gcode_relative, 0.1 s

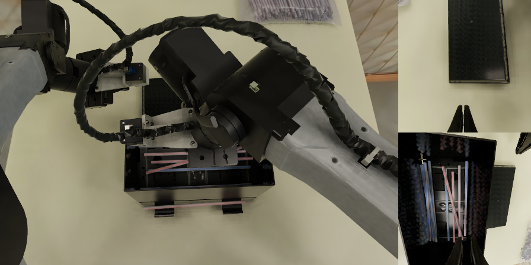R 294 16 193, 24 17 -96, 97 2 24, 12. L 449 156 85, 27 -53 -80, -94 1 -33, 4. Camera 109 35 670, 37 -4 -93, -5 -100 2

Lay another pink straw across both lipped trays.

T1 G91 G1 X1.5 Y0.8 Z-18.1 A0.2 B0.2 C0.1 S13.0
T2 G91 G1 X0.0 Y0.0 Z0.0 A0.0 B0.0 C0.0 S3.9
